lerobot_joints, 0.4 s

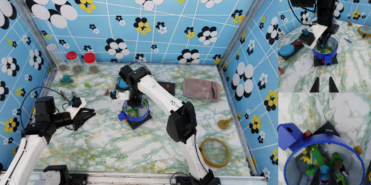R joints 40 131 128 -82 -5 -48, 350 4 119, 2 12 -99, 100 -3 2, 13. L joints 4 54 38 -23 60 36, 250 177 215, 44 -83 -34, -88 -47 1, 15. Camera -93 -31 884, 56 1 -83, 2 -100 1
{"right_j1.pos": 40.2, "right_j2.pos": 131.0, "right_j3.pos": 128.3, "right_j4.pos": -81.5, "right_j5.pos": -4.6, "right_j6.pos": -48.4, "right_grip.pos": 14, "left_j1.pos": 4.2, "left_j2.pos": 54.2, "left_j3.pos": 38.0, "left_j4.pos": -23.4, "left_j5.pos": 59.6, "left_j6.pos": 35.6, "left_grip.pos": 16}

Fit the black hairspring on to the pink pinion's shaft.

{"right_j1.pos": 39.4, "right_j2.pos": 131.4, "right_j3.pos": 129.2, "right_j4.pos": -83.4, "right_j5.pos": -7.7, "right_j6.pos": -70.0, "right_grip.pos": 0, "left_j1.pos": 4.2, "left_j2.pos": 54.2, "left_j3.pos": 38.0, "left_j4.pos": -23.4, "left_j5.pos": 59.6, "left_j6.pos": 35.6, "left_grip.pos": 15}
